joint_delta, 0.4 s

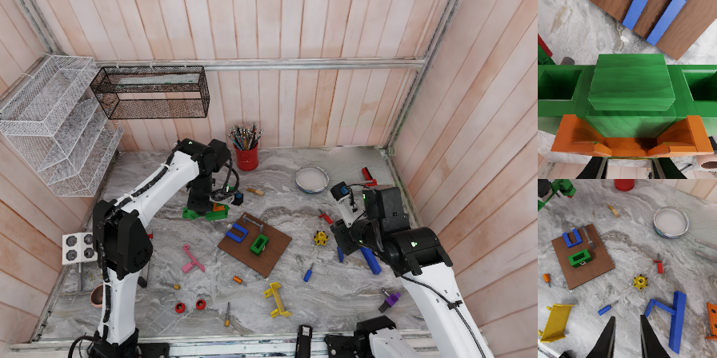R joints 12 49 63 -58 -10 -13, 234 -230 240, 59 31 -74, 47 -88 1, 20. L joints -29 121 118 -85 -10 63, 373 138 132, 7 16 -99, -100 6 -6, 35. Camera -115 -55 858, 63 -1 -77, -3 -100 -1

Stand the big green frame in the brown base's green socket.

R500500500500500500499 L499381363485871702484
